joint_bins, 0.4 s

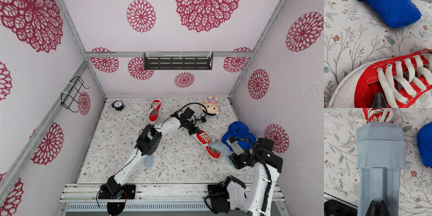R joints -34 44 48 -80 -22 -53, 138 -321 161, 42 18 -89, 37 -93 -1, 7. L joints -46 147 123 -28 39 22, 353 -211 58, -11 -78 -62, -98 -3 22, 0. Camera -122 57 890, 64 0 -77, 0 -100 0

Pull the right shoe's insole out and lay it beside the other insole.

126 127 128 128 126 127 0 128 128 128 128 128 128 0
